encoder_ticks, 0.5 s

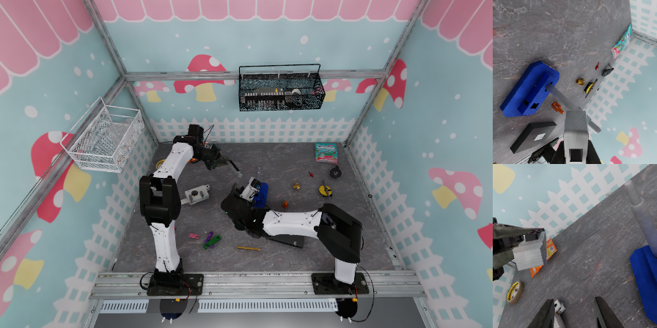R joints 66 109 69 11 56 64, 323 73 169, 96 10 -28, -9 -79 -61, 35. L joints -7 118 106 -54 49 -53, 453 123 179, 17 -78 -60, 50 -46 74, 14. Camera -125 46 876, 63 -1 -78, -1 -100 0
2797,3284,2832,2169,2690,2782,35,1968,3396,3256,1433,2610,1449,14

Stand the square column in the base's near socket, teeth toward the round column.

2797,3284,2832,2169,2690,2782,36,1961,3431,3259,1401,2643,1393,0
